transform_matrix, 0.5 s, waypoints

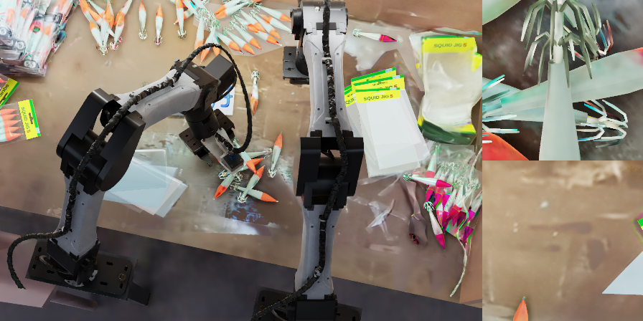R 443 -135 134, 3 0 -100, 17 -99 0, 20. L 292 16 15, -27 -30 -92, -75 66 1, 44. Camera -75 -114 1168, 30 6 -95, 21 -98 0
right matrix: 0.985 0.168 0.027 0.443 0.168 -0.986 0.000 -0.135 0.027 0.005 -1.000 0.134; gripper: 0.020
left matrix: -0.599 -0.754 -0.270 0.292 -0.693 0.657 -0.296 0.016 0.401 0.009 -0.916 0.015; gripper: 0.044

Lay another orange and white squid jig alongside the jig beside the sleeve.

right matrix: 0.986 0.167 0.027 0.443 0.167 -0.986 0.000 -0.136 0.027 0.005 -1.000 0.134
left matrix: -0.598 -0.754 -0.271 0.292 -0.692 0.656 -0.300 0.016 0.404 0.008 -0.915 0.015; gripper: 0.007
